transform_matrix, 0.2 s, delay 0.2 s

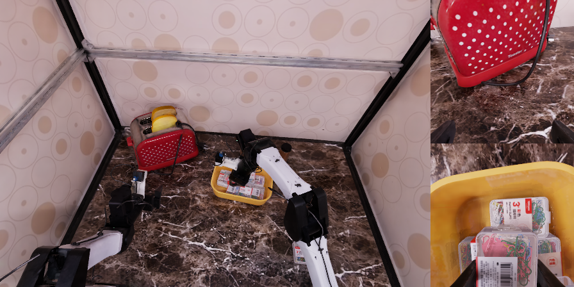R 456 -24 67, 7 34 -94, 96 -27 -2, 48. L 368 298 103, 92 -7 -40, -9 -99 -4, 94. Camera -44 24 859, 65 4 -76, 8 -100 2
right matrix: 0.266 0.961 0.074 0.456 0.901 -0.275 0.336 -0.024 0.344 -0.022 -0.939 0.067; gripper: 0.048
left matrix: 0.390 -0.092 0.916 0.368 -0.076 -0.995 -0.067 0.298 0.917 -0.044 -0.395 0.103; gripper: 0.094

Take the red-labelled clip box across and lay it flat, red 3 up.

right matrix: 0.471 0.882 0.008 0.432 0.696 -0.377 0.612 -0.015 0.543 -0.282 -0.791 0.136; gripper: 0.004
left matrix: 0.385 -0.149 0.911 0.364 -0.085 -0.988 -0.126 0.288 0.919 -0.029 -0.393 0.105
